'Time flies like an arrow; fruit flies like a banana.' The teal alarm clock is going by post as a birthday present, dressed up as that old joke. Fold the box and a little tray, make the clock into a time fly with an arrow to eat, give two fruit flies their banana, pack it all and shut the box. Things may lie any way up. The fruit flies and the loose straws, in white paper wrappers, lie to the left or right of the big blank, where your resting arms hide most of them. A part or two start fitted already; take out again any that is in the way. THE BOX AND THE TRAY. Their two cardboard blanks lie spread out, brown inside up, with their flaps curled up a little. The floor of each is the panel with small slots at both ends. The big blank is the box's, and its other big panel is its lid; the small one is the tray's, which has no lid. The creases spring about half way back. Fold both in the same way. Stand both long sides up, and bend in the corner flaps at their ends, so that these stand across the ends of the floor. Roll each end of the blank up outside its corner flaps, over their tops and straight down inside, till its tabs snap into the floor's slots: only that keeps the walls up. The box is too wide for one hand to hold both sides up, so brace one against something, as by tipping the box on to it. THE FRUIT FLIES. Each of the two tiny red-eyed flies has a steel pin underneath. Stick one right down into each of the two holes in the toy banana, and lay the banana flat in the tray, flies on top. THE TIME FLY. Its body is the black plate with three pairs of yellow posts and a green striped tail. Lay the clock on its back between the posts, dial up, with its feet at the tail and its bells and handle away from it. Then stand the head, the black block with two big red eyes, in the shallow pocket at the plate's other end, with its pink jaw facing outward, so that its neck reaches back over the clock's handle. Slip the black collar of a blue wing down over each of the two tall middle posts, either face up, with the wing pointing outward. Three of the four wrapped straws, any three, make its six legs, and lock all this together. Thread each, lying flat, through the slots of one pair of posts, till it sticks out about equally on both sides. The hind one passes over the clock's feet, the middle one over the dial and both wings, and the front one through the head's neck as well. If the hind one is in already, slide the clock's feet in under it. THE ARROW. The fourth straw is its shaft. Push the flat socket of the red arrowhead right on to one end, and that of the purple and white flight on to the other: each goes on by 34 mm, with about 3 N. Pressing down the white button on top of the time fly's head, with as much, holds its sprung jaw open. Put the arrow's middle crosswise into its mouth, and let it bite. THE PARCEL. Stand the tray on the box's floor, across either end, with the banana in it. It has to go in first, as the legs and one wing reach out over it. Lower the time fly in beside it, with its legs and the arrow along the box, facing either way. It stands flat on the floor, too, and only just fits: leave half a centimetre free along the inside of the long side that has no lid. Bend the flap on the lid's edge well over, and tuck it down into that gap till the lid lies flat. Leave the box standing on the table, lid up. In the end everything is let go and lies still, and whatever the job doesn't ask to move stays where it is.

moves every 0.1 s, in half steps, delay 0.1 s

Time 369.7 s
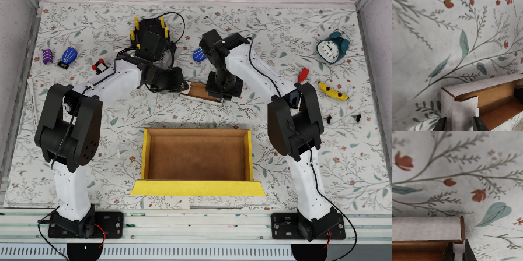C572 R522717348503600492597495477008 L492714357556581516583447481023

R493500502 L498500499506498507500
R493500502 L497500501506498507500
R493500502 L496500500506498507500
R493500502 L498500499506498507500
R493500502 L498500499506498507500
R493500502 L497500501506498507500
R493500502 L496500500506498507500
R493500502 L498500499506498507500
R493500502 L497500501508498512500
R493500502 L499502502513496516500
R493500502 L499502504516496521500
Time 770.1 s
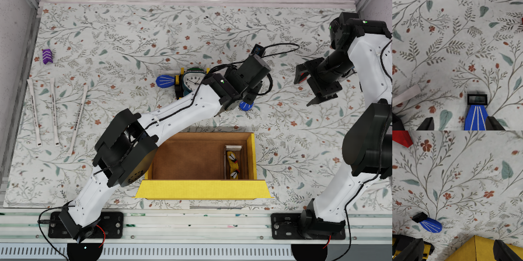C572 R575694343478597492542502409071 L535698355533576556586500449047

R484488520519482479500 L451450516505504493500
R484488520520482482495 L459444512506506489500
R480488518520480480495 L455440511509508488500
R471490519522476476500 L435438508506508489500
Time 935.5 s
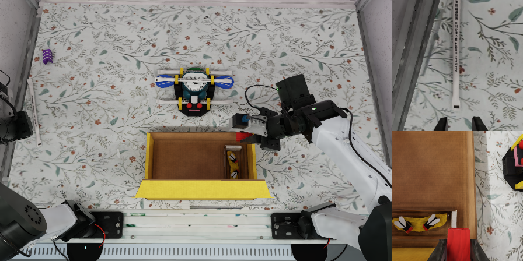C572 R532694310438578503503499600026 L382699318491594533596499528022

R496498483496498505500 L497510497
R496498483 L498508499
R496498483 L498506499
R495498485 L498504499
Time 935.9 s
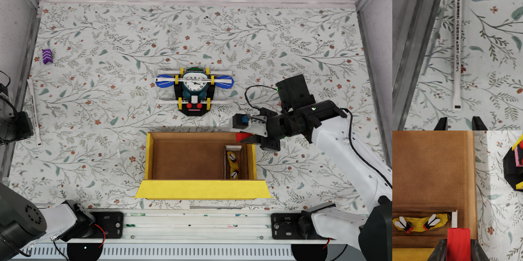C572 R532694310438578503503499600026 L382700318490594533596500528022

R496496488 L500504500
R497498490 L500506500
R497498490 L500506500
R497498490 L500504500
R497498490 L500506500
R497498490 L500506500
R497498490 L500506500
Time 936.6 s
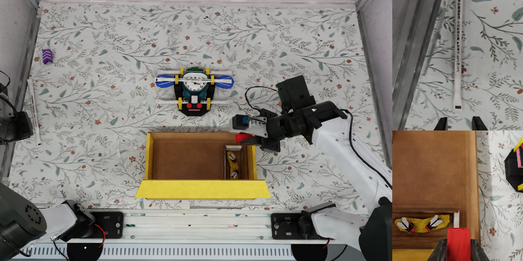C572 R532694309437577502502499600026 L382700318490594533596500529022

R498498493 L500506500
R500500496 L501506498
R501502496 L501504498
hold
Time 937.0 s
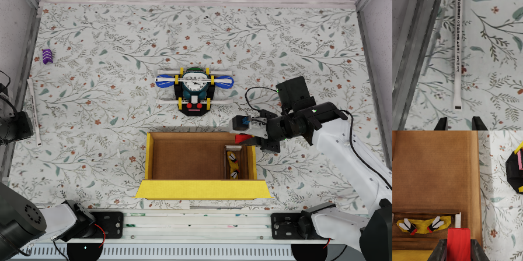C572 R531693309436577502502499600026 L382700318490594533596500529022

R501502496
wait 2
L498516506
L498532512
L496544516
L495546519502502501500
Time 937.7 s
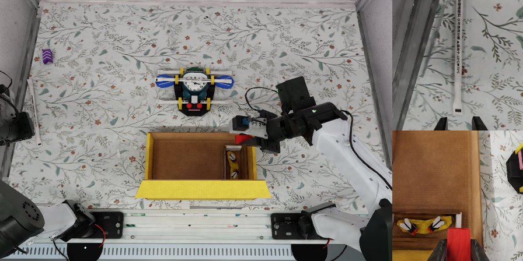C572 R531693309436577501502500600026 L381703318491595531596500529022

L493526519
L492520521505502504500
L492518521505502504500
L495522519
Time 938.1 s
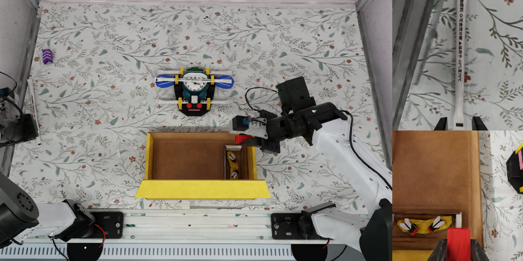C572 R531694309436577501502500600026 L381709319491595531596499529022

L499518515
L499512515
L501510515
L501514513
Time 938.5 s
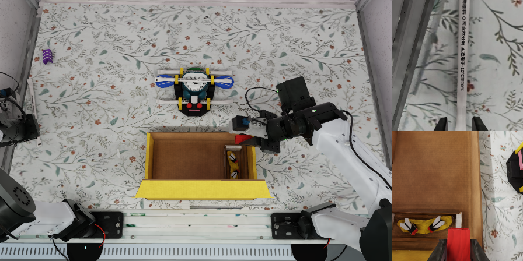C572 R531694309436577501502500600026 L380712321490594532596500529022

L502518511
L502518511
L502512511
L503506510
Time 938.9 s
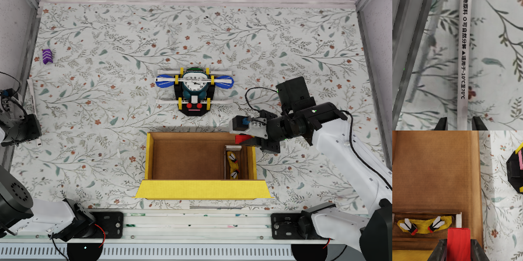C572 R531694309436577501502500600026 L379715321490594531596500529022

L503502510
L503500508
L504502506
L505502504
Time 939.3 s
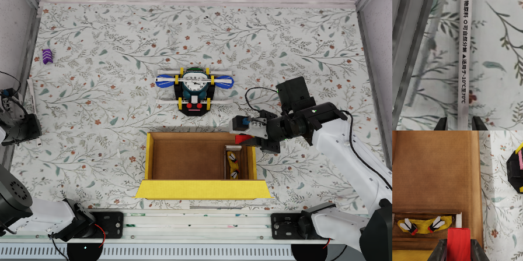C572 R531694308436577501502500600026 L379715322490594532596500529022

L505502504
L505502504
L505502504
L505502504
L505502504
L505502504
L505500504
L503500503
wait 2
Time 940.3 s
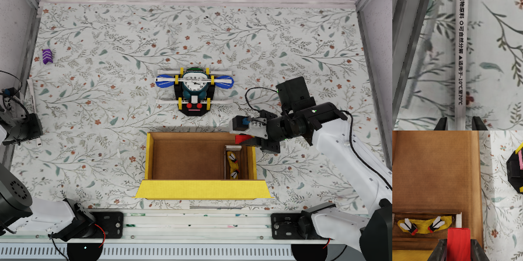C572 R531694308436577501502500600026 L380715323490594532596500528022

hold
L499504502
L499510504
L498512506
L500514506
L500512506
L499508504
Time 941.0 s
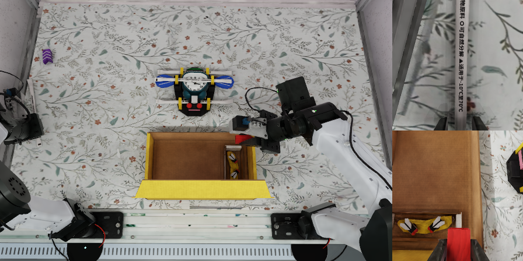C572 R531694308436577501502500600026 L379717323491594532596500528022

L499504502
hold
hold
hold
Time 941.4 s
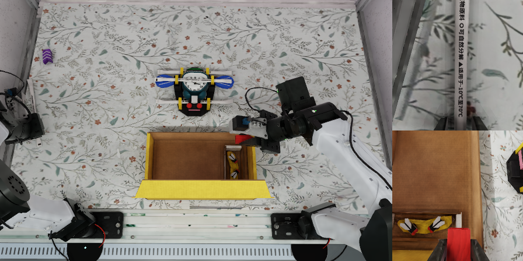C572 R531694308436577501502500600026 L379718324490594532596500528022

hold
L501500498500502500495
L501500498500502500495
L501500498500502500495
L501500498500502500495
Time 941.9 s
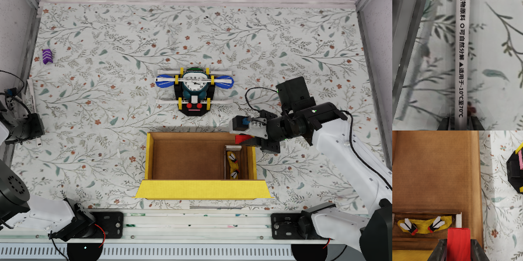C572 R531694308436577501502500600026 L379718324490594532596500528017

L501500498500502500495
L503500499500502500495
L503500499498502499495
L503500499499502497495
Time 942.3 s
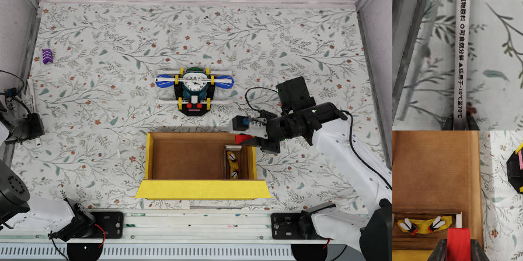C572 R531694308436577501502500600026 L379718324490594532596501529010

L503500499499502497495
L503500499499502497495
L503500499499502497495
L503500499499502497508
hold
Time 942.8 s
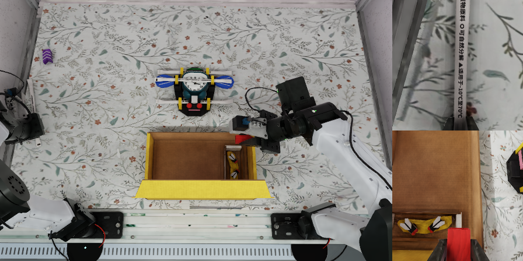C572 R531694308436577501502500600026 L379718324490594532596501529010

hold
hold
R491468484500508496500 L499476504507500505500
R484436468500516494500 L494452511514500509500
R477438448500528494500 L499424513514504509500
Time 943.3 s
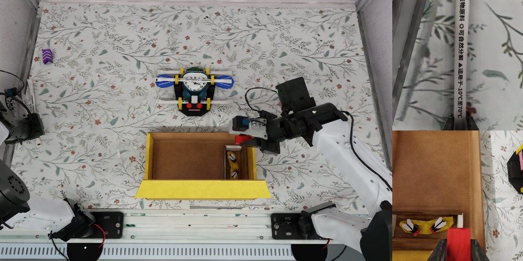C572 R530692307436577501502500600026 L379718324490594532596501528010

R477456447500538494500 L505400515515508510500
R488486459496540494500 L505406515514510509500
R493534474494544493500 L533424515510524508500
R492560488497546497500 L560446510502538505500
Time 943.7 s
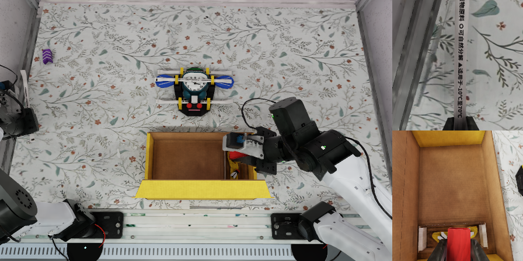C572 R526684294436576507511500599026 L380707325488592538597502525010

R492550503501538498500 L583460508499548504500
R493518523506528500500 L586460509500552504500
R493490542512522502500 L584460510502552505500
R494488538512514502500 L582460510504554506500
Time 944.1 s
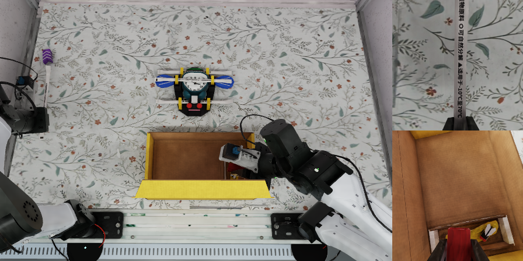C572 R525692289439578511523505597026 L392704326497593536600502501010

R497492531511510500500 L582460510505554504500
R496492526511508500500 L583460508505554504500
R496492526511508500500 L582460503505554504500
R496492526511508500500 L584460500505554504500
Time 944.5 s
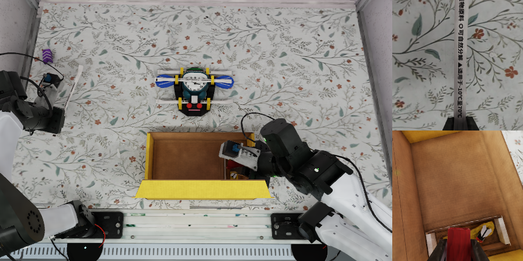C572 R525691290439578513526504597026 L406701326507594533596502473010

R498492527511508500500 L584460493506552502500
R499492525511506500500 L583460491506552502500
R497494525511506500500 L582462486506552500500
R498492523511506500500 L582462486506554500500
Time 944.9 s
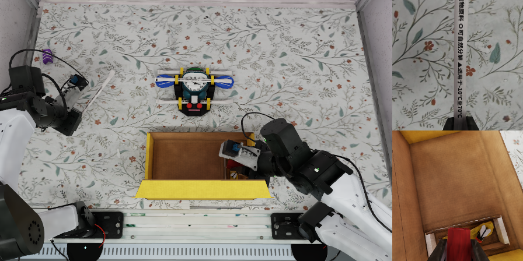C572 R525691290439578513526504596026 L418699325515595529587501450010

R498494523511506500500 L583464484506554500500
R497494525509506499500 L583462484506554500500
R497494525509506499500 L582462480507552498500
R498494523509506499500 L579462477507552498500
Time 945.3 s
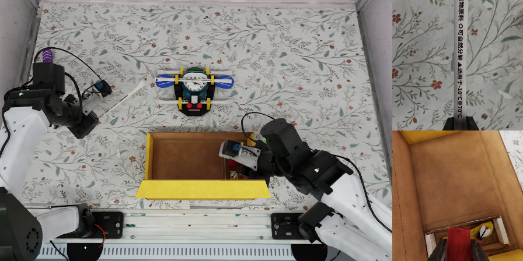C572 R525691290439578514526504596026 L431696322522595522569500428010

R498494523509506499500 L577464471508552497500
R498494523509506499500 L576464469508552497500
R498494523509506499500 L575464466506552496500
R498494523509506499500 L574462464506552496500
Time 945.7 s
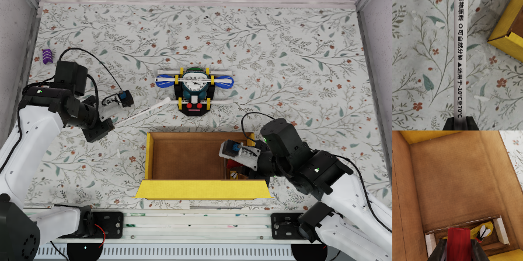C572 R525691290439578514526504596026 L445693317528595513543499410010

R498494523509506499500 L569466464507550494500
R498494523509504499500 L561472468504544495500
R498494516506504500500 L551476472504538495500
R498494512 L541486481504528495500
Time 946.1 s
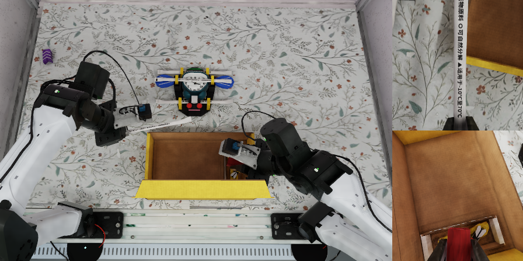C572 R525691292439578516528502596026 L456690312531595505519499402010

R496494509 L531500486504522495500
R497494507 L523508490501516496500
R498494506 L520510493501512496500
R498494506 L520512493501510496500
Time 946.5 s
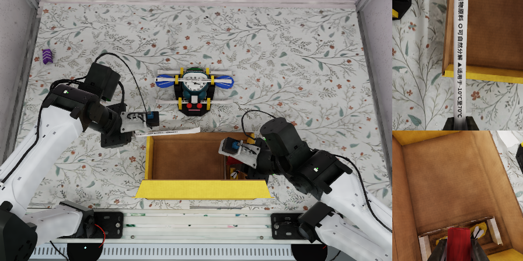C572 R525691293439578517529501596026 L460690310532595502507499400010

R498494506 L519514494503510497500
R498494506 L519514494504510495500
R498494506 L517514496504510495500
R498494506 L514510497502506494500
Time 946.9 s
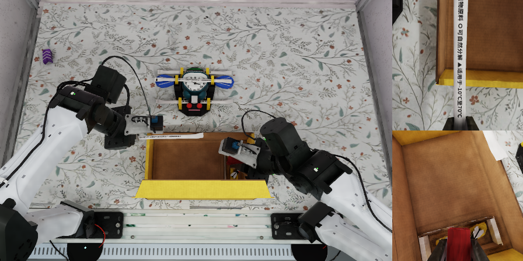C572 R525691293439578517529501596026 L462692309532595500503499400010

R498494506 L511506498501504496500
R498494506 L509502499
R499494504 L509502499
R499496504 L507500498
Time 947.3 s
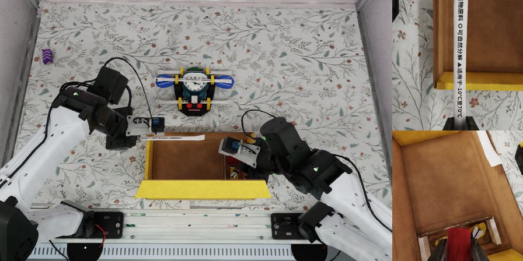C572 R525691293439577518529501596026 L463693309533595499501499400010

L507500498
L506500500
L506500500
L506500500
L506500500
L506500500
L507500498
L505500498
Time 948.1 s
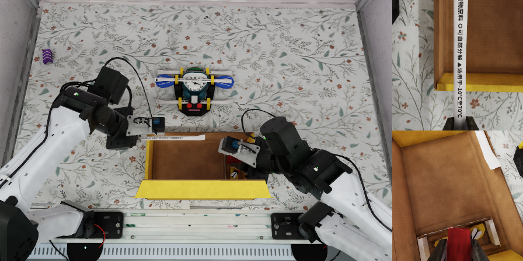C572 R525690293439577518529500596026 L463693309533594500501499400010

hold
hold
hold
hold
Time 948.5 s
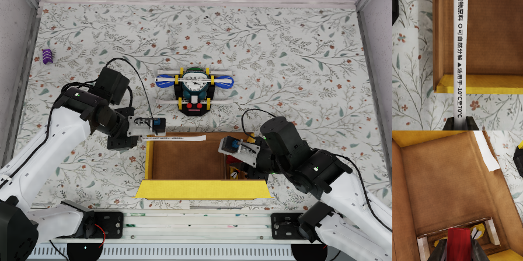C572 R525690293439577518529500596026 L464693309534594499500499400010

hold
hold
L500496500
hold
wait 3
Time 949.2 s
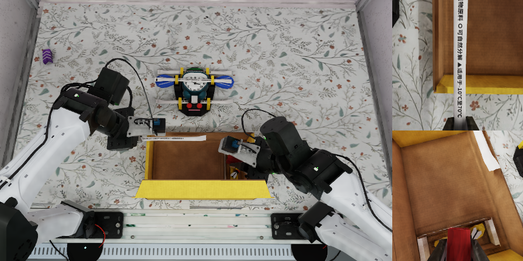C572 R525690293439577518529500596026 L464693309534594500500500400010

hold
R489498511501500496500
R477494521501500492500
R478494517500500494500
R477496517500500494500
R483500511500500494500
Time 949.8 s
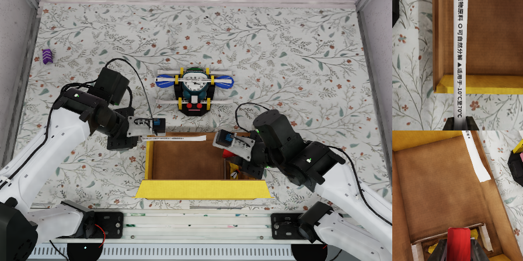C572 R522690297441579519529499596026 L464693309534594500500500400010

R480494514500500494500
R486498508
R487500506
R489502502498500495500
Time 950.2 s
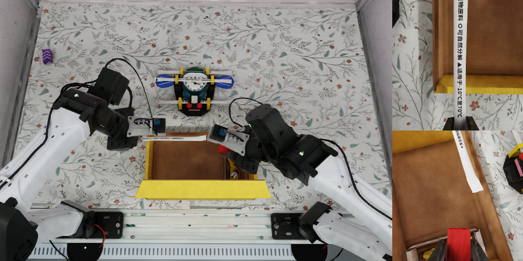C572 R519688300443580520530498595026 L464693309534594500500500400010

R485502505498498495500
R485500505498498493500
R488502504498500493500
R492504499498500493500
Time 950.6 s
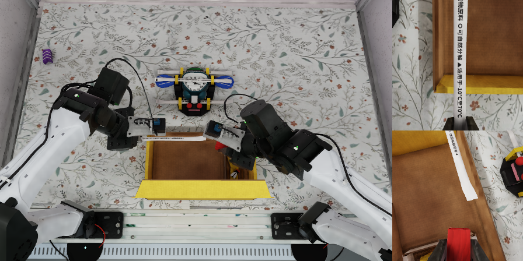C572 R517688302445581520530497595026 L464693309534594500500500400010

R498506493496500494500
R502508490495500496500
R502508488
R502508488
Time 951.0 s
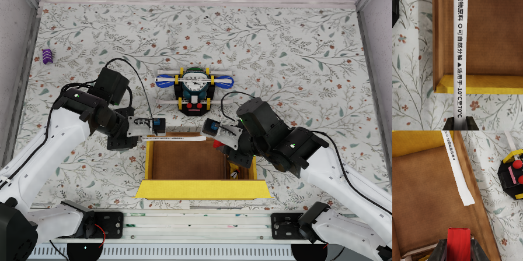C572 R516687303446581521530496595026 L464693309534594500500500400010

R502508490
R502508488
R500508489
R500506489
R499506491
R501506492
R501506492
R501506492
R501506492
R501506492
R501506492
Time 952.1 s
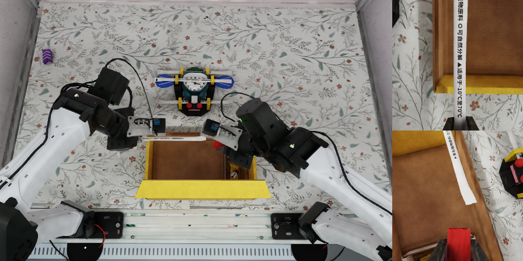C572 R516688303446582520530497595026 L464693309534594500500500400010

R500504494
R501504496
hold
hold
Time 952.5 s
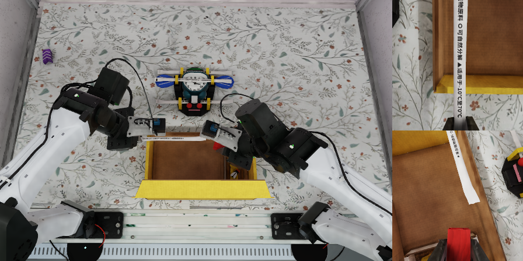C572 R516688302446582519530497595026 L464693309534594500500500400010

hold
R499508504499498502500
R495512509500496504500
R491518512500496506500
R487518512501494509500
R490516509501494509500
R491514507501494509500
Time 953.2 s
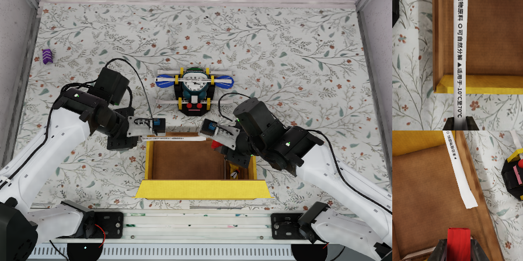C572 R515690303446582519530497595026 L464693309534594500500500400010

R491514507500492511500
R491514507499492508500
R493518508499492508500
R492516505500492511500
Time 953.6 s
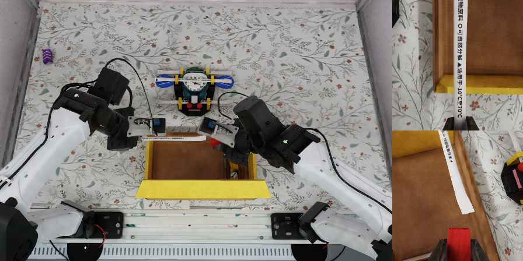C572 R514691305444580518528498596026 L464693309534594500500500400010

R492514505500492511500
R493510502499494508500
R494508500500494506500
R496506499500494504500
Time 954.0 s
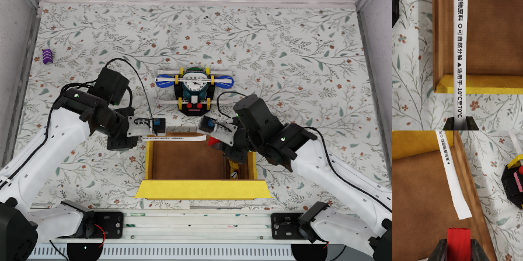C572 R513693306442579518527499596026 L464693309534594500500500400010

R499506497500496504500
R500506496499496504500
R500506496499496504500
R500506496
R500508496
R500506496
R500506496
R500506496
R500508496
R500508496
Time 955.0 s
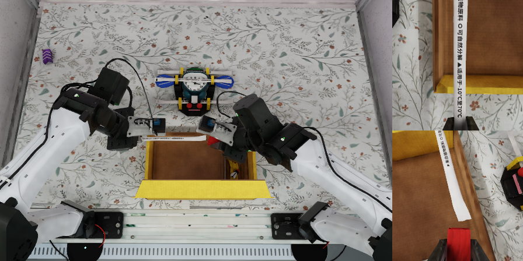C572 R513693307441579518527498596026 L464693309534594500500500400010

R501506496
R501506496
R501506496
R501506496
R501506496
R501506496
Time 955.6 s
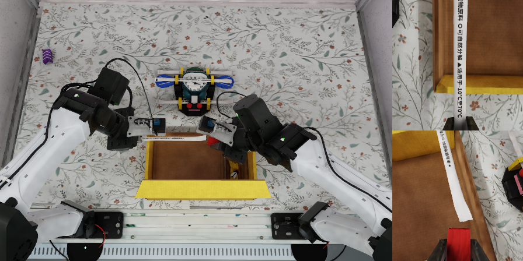C572 R513693306440578517526499596026 L464693309534594500500500400010

R501504498
hold
hold
hold
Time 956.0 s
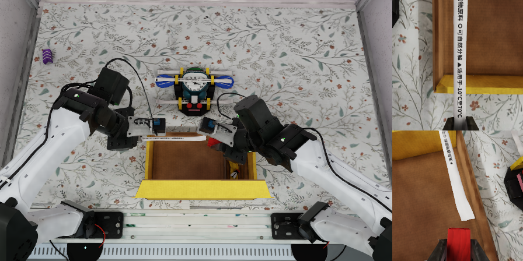C572 R513693306440578516526500597026 L464693309534594500500500400010

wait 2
R498500506
R496502511
R494500515
R489496517
R486488520
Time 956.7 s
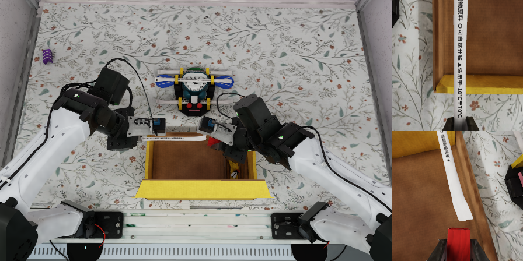C572 R513695306440579515526501597026 L464693309534594500500500400010

R481482523505500504500
R476478523507494505500
R475480521505488504500
R477480517505488504500
